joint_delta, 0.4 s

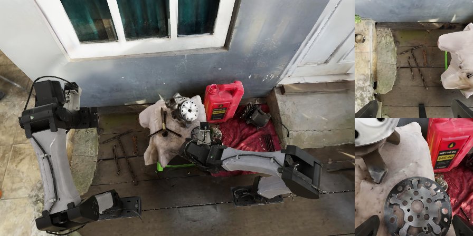R joints 63 83 45 -26 46 59, 240 -85 17, 77 -6 -64, -11 -99 -4, 92. L joints 11 76 98 -84 6 10, 274 341 221, 47 1 -88, 0 -100 -1, 92. Camera -94 26 862, 47 -2 -88, -9 -100 -2

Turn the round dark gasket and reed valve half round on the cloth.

R498512495505500496501
